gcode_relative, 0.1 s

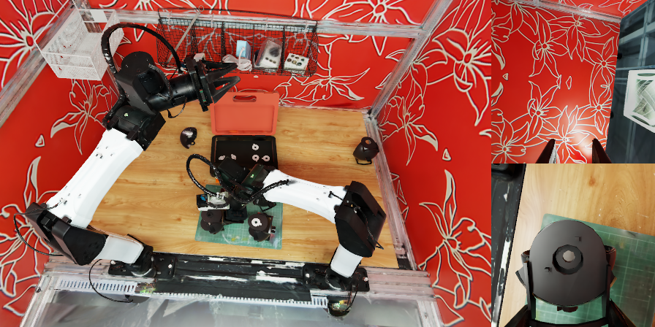R 153 56 116, -7 41 -91, 98 18 0, 59. L 313 37 523, 38 -92 13, 9 17 98, 29. Camera -153 -9 897, 54 1 -84, 6 -100 2

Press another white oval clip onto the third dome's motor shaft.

T1 G91 G1 X-0.5 Y-2.7 Z-4.3 A-2.5 B-0.3 C-0.4 S47.2
T2 G91 G1 X0.0 Y0.0 Z0.0 A0.0 B0.0 C0.0 S28.8
